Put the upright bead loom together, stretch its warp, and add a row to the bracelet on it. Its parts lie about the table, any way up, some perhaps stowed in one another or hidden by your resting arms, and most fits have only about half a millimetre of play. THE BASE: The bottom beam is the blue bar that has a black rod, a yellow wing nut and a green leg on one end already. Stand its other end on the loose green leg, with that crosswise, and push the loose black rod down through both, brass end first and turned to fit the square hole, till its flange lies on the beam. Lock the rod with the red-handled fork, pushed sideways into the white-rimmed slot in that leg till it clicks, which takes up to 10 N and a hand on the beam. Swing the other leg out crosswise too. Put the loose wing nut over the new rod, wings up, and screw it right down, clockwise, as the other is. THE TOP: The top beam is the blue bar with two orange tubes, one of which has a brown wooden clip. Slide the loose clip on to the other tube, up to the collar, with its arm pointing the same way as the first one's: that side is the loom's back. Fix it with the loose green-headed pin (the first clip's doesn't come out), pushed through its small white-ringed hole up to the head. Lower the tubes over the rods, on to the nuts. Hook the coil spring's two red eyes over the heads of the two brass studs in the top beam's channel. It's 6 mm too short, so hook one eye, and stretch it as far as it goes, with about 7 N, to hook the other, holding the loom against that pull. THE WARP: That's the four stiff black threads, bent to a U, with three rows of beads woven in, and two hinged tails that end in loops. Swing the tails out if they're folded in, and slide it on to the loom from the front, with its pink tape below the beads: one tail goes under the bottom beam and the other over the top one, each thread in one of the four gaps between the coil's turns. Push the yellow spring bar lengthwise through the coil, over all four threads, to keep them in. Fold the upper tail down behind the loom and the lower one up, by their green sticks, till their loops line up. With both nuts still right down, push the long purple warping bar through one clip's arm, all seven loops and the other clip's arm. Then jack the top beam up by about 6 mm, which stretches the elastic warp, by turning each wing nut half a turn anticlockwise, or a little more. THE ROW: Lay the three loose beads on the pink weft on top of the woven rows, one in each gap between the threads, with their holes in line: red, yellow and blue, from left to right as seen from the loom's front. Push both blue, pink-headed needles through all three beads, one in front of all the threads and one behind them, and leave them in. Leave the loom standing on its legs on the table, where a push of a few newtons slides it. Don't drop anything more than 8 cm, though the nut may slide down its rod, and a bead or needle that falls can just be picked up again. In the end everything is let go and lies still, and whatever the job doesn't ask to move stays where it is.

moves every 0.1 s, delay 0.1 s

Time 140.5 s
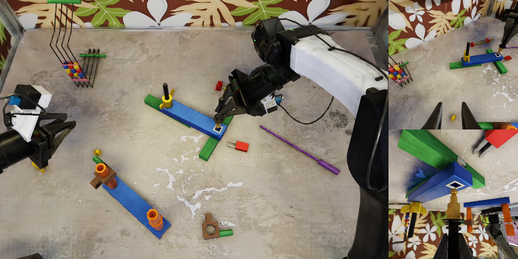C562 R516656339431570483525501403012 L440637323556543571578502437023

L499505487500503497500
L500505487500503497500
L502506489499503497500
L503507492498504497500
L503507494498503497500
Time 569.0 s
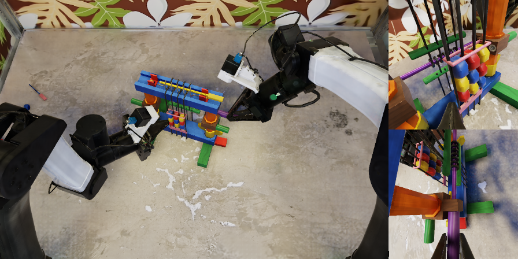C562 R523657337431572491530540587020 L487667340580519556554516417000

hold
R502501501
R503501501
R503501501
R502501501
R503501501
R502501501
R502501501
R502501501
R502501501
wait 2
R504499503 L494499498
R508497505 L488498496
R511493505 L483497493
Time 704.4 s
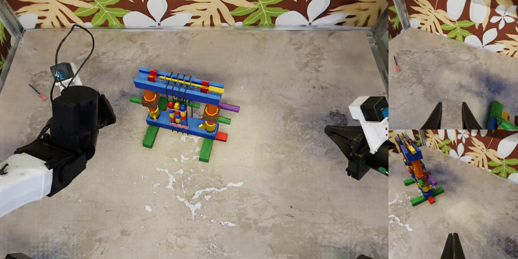C562 R568639320439541568575500566000 L443648347482546587594483528024

L471522508483488495500
L477518507486490496500
L472520507485489495500
L470523507483488495500
L475519506486490496500
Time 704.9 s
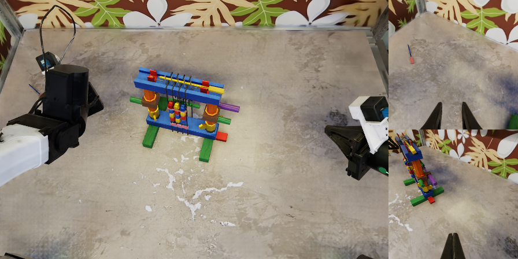C562 R568639320439541568575500566000 L433653352473561575588485544024

L471521506485488495500
L470524505484488495500
L474520506486490495500
L469522506485489496500
L469524504484489495500
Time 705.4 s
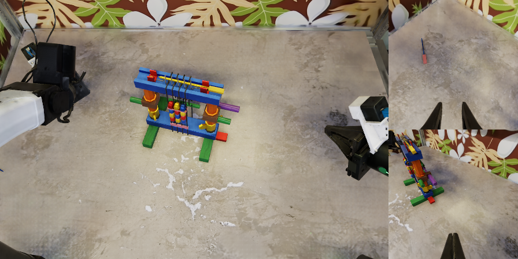C562 R568639320439541568575500566000 L422659358467573560580488559024

L470523506485489495500
L467525504485489495500
L468526501485490496500
L470524502486491496500
L475522501488492497500
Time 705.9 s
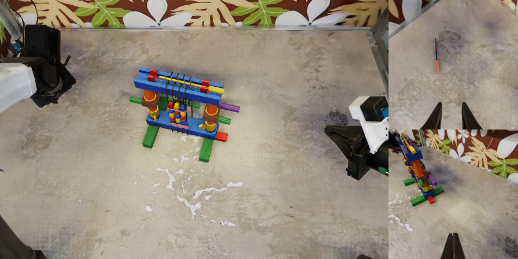C562 R568639320439541568575500566000 L409665363464582544571493570024

L480519498490495497500
L483516497492496498500
L485515497493497498500
L486513497494498499500
L488512498495499499500
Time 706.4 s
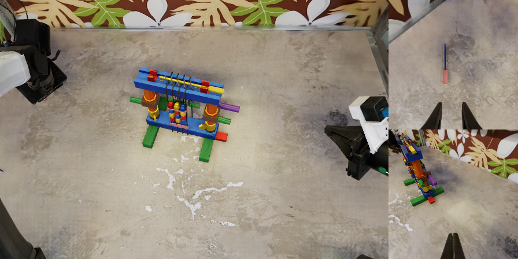C562 R568639320439541568575500566000 L402670366463586536566496575024

L489512497495499499500
L489511498495499499500
L489512498495499500500
L491511498495499500500
L493510496495500500500
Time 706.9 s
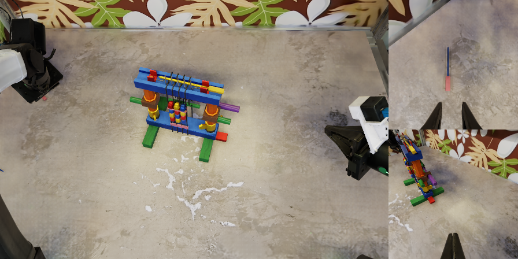C562 R568639320439541568575500566000 L399671367463586535564497576024

L494508496495500500500
L495507495496500500500
L495507495496500500500
L495508494496500500500
L495508494496500500500
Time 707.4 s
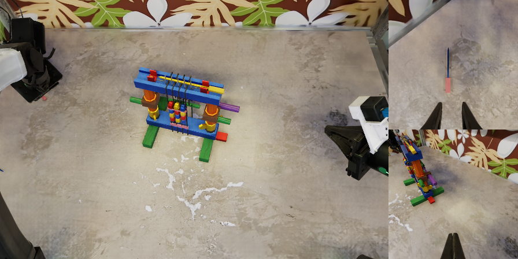C562 R568639320439541568575500566000 L399672367463587534564497577024

L496507495496500500500
L498506496
L500502499
hold
L500498501
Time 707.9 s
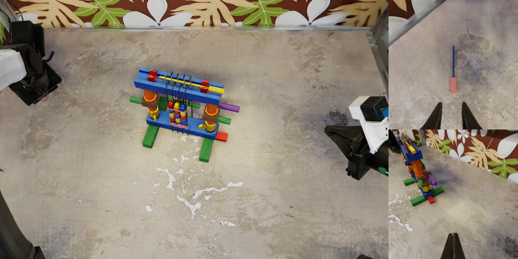C562 R568639320439541568575500566000 L398674365464588530564500577024

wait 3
L500503501
L499505502
L498507502
L497509503
L496509504502500500500
L496507505
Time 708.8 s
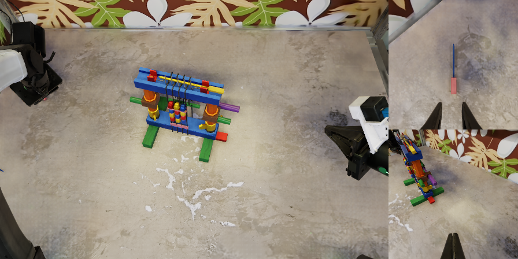C562 R568639320439541568575500566000 L398675366464588530564501577024

L497508505
L497511503
L498512502
L497512501
L497512501501500501500
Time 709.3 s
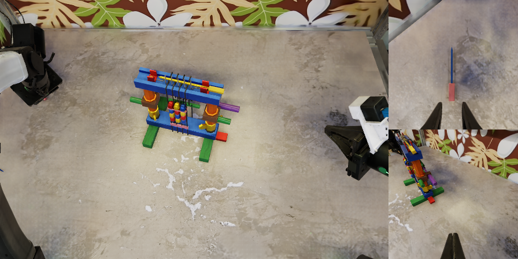C562 R568639320439541568575500566000 L396677367464588531564500577024

L497512501
L497513501
L496515500
L496514499
L496514499
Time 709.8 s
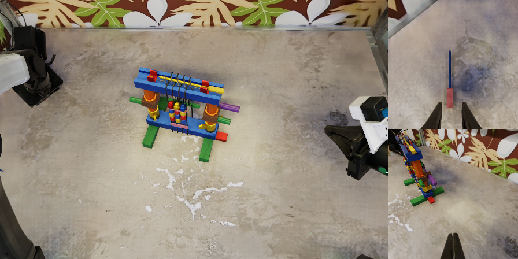C562 R568639320439541568575500566000 L396680369463587532565499576024

L496513499
L497513499
L497511498
L498509498
L499507498
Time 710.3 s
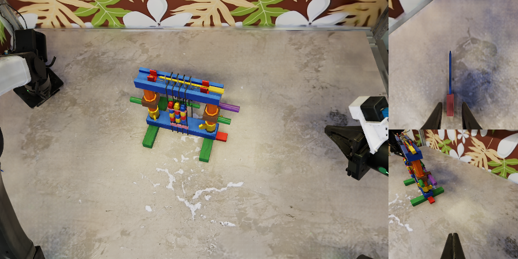C562 R568639320439541568575500566000 L395682369463587532565499576024

L499507497
L499507497
L499507497
L499506497
L499504498
L500504497
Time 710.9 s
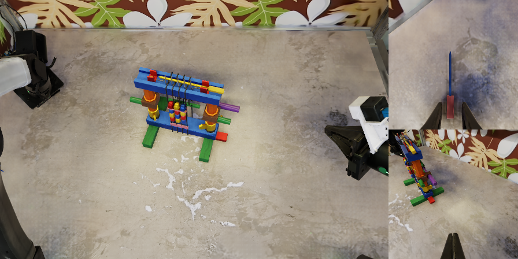C562 R568639320439541568575500566000 L395683369463587533565499576024

L500504496
L500504496
L500504496
L501502498499500499500
L501500500500500500500
L501500500500500500476
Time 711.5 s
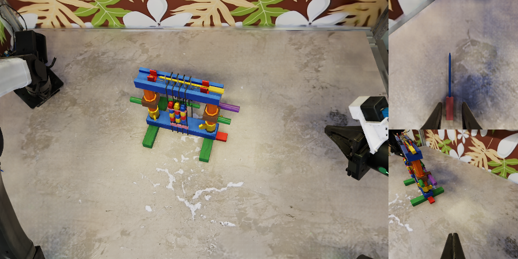C562 R568639320439541568575500566000 L394683370462586534565498576024

L500500500500500500476
L501500500500500499491
L502500500500500499493
L502500500500501499493
L502500500500500499493
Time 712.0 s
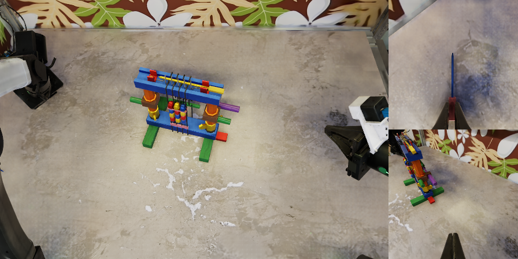C562 R568639320439541568575500566000 L394683370462586534564499576007

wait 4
L505484499501505503493
L509469498503510506493
L519464496505515510493
L527459498508519514493
L531455506513522517493
L527451512517522519493
L519449513520521520493
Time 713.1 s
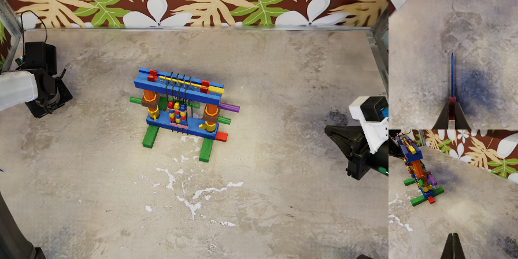C562 R568639320439541568575500566000 L404681362464585539579506561007

L515448513521520520493
L513448513521520520493
L514447513521521520493
L515447512522521520493
L515447511522521520493
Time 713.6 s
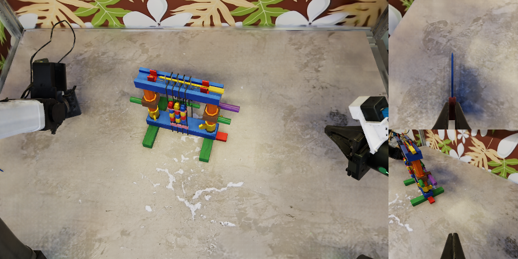C562 R568639320439541568575500566000 L411676358464574557591515538007

L515447510522521519493
L516446510522521519493
L517447509523522518493
L520447509523523517493
L520448508522523516493
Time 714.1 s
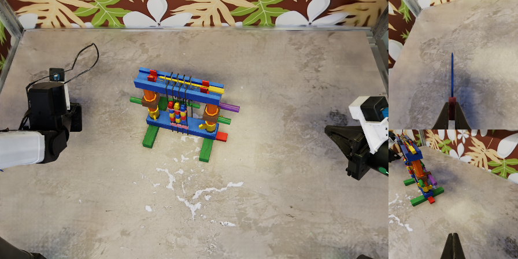C562 R568639320439541568575500566000 L416672353469560574594530515007

L521447507523524516493
L522447506523524516493
L522448504523524516493
L522448504523524516493
L522448503523524516493
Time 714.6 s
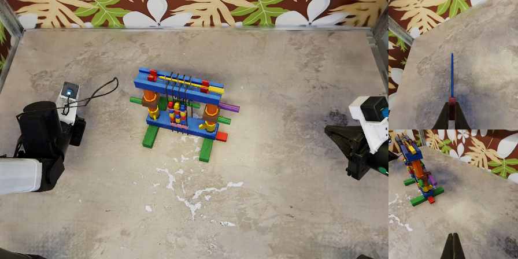C562 R568639320439541568575500566000 L423668348483548586589545492007

L522449502523524516493
L521450500522524516493
L521451499522524516493
L522452498522524516493
L524454497522524516493
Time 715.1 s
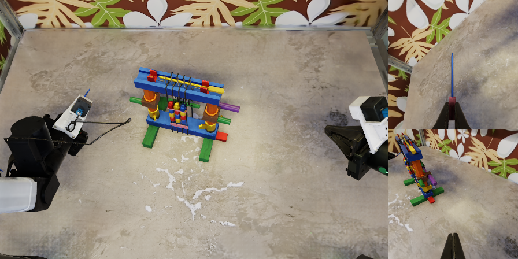C562 R568639320439541568575500566000 L429663344503537593575560473007

L525456496522524516493
L526457496522525516493
L526458495521525516493
L527459495521524516493
L528461494521524516493
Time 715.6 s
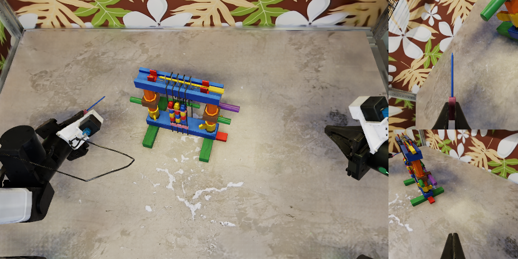C562 R568639320439541568575500566000 L437658340525529592554575462007

L530464493520524516493
L531467493519525517493
L534468493519525516493
L536472494518525516493
L539473498517524516493
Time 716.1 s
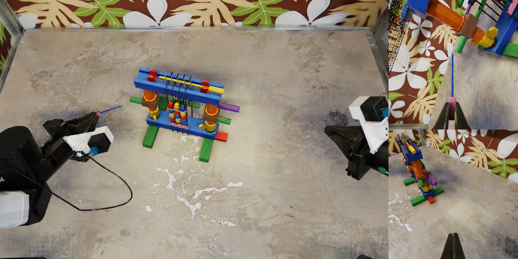C562 R568639320439541568575500566000 L447654337546524586529587460007

L541472502517524516493
L530473504515518512493
L526476506514515510493
L524480507512513508493
L525480509511513507493
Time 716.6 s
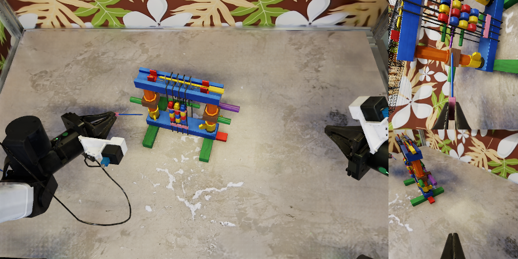C562 R568639320439541568575500566000 L458652336561525575506593465007

L522480509511511506493
L518480509510508504493
L516481509508506503493
L514481510508504502493
L513481511508503501493
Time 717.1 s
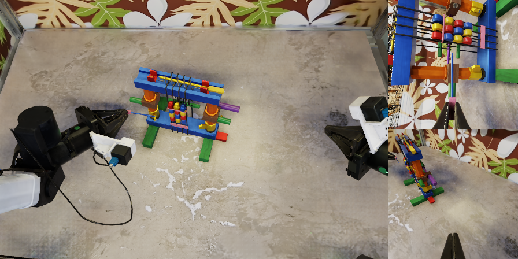C562 R568639320439541568575500566000 L464652338567526569496595468007

L512481511507503500493
L511480512507502500493
L508478512508501500493
L506479510508501500493
L504481509507500500493
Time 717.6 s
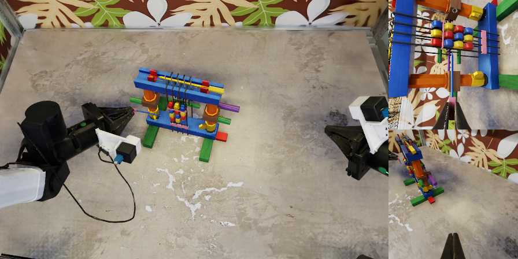C562 R568639320439541568575500566000 L467652339569527567494595469007

L504480508507500500493
L504480508508500500493
L504479508508500500493
L503481508507499499493
L501485505506499499493
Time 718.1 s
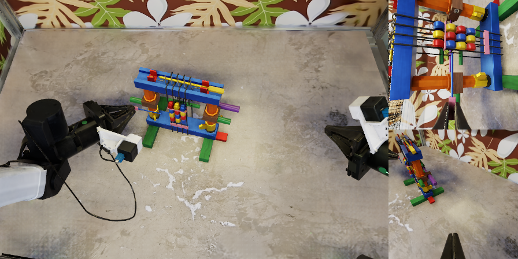C562 R568639320439541568575500566000 L468651340569526567493595470007

L500488503504499499493
L500491502503500499493
L500493501
L500495500
L500498499
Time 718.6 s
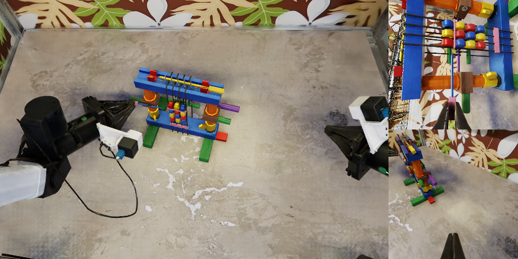C562 R568639320439541568575500566000 L468648341569523569494596474007

hold
hold
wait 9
L501501502
L502502505
L503502508
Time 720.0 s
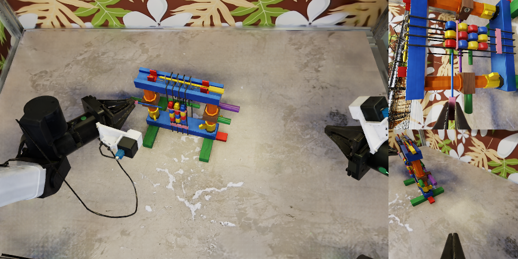C562 R568639320439541568575500566000 L468647341569522569494597475007

L504502511500501500493
L505503512
L505503511
L504502507
L504502505
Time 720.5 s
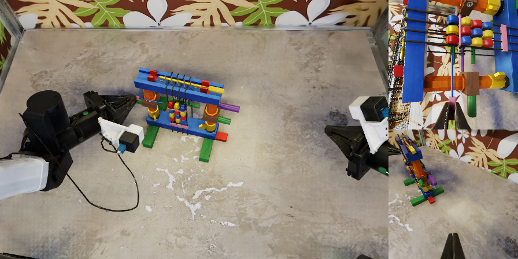C562 R568639320439541568575500566000 L469647344569522569494597475007

L503503503
L503503503
L503503503
L503503503
L502502502
hold
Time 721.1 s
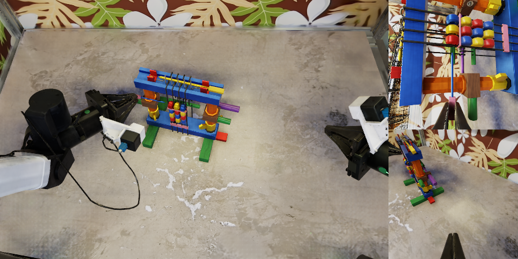C562 R568639320439541568575500566000 L469647345570522568494597475007

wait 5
L502500500
L503500499
L504500499
L503500499
L502500500
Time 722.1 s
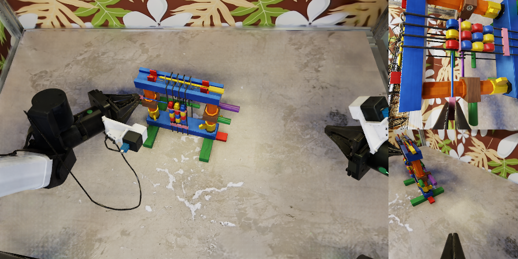C562 R568639320439541568575500566000 L471647344571522567494597475007

L501501500
hold
hold
L498501501
L498501501
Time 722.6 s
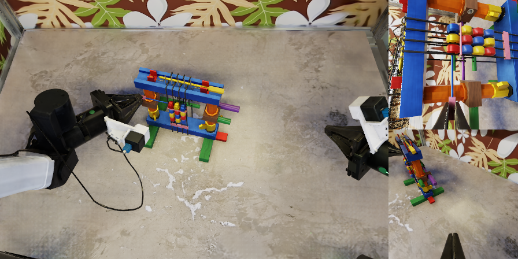C562 R568639320439541568575500566000 L472647344571521567494597476007

L498501500
L498501500
L498501499
hold
hold
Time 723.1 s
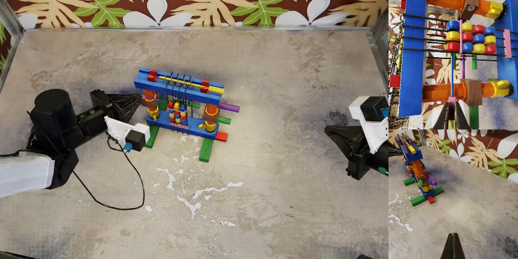C562 R568639320439541568575500566000 L472647345570522568494597475007

hold
hold
hold
hold
hold
hold
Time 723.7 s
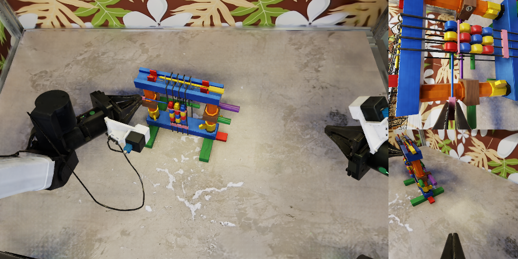C562 R568639320439541568575500566000 L472647344570522568494597475007

hold
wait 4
L503501499
L505500498
L506500498
L508500498
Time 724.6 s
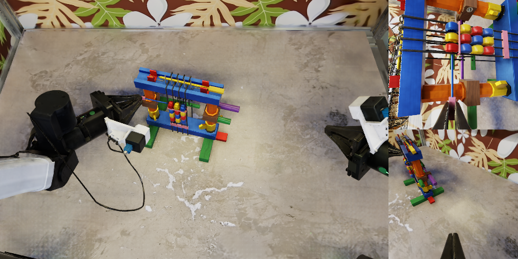C562 R568639320439541568575500566000 L472647344570522568494597475007

L508500498
L508500498
L508499498
L508499498
L508499498
